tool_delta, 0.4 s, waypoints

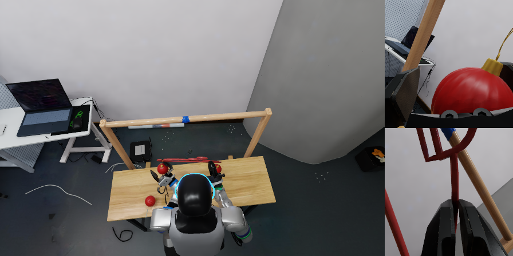R 83 965 427, -27 -47 84, 54 -80 -27, 7. L -197 1019 433, -71 -27 65, 68 -51 53, 79. Camera 1238, -1 83 55, 100 1 0

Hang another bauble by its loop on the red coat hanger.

R508499501500502502493 L494497496494497504501
